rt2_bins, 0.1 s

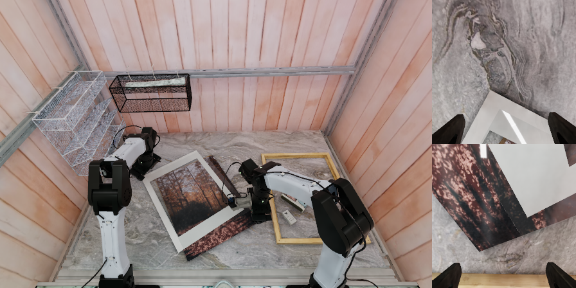R 273 -138 43, 1 0 -100, 100 6 1, 87. L 471 346 43, 15 29 -94, 89 -45 0, 88. Camera -123 -7 828, 70 3 -72, 1 -100 -3

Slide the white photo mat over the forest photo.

0 128 128 128 128 128 128 9 128 128 128 128 128 128 7
